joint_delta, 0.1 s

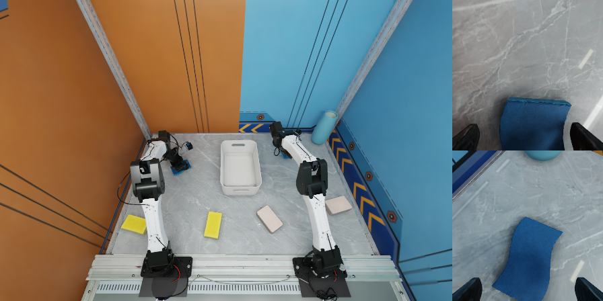R joints 11 147 133 -56 38 59, 573 -290 66, 40 -54 -74, -81 -59 -1, 86. L joints 8 134 109 -53 23 63, 503 313 26, 25 -35 -90, -84 -55 -2, 86. Camera -113 56 881, 64 1 -77, 1 -100 -1

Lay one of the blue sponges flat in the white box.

R500500500500500500499 L496503484509496501499
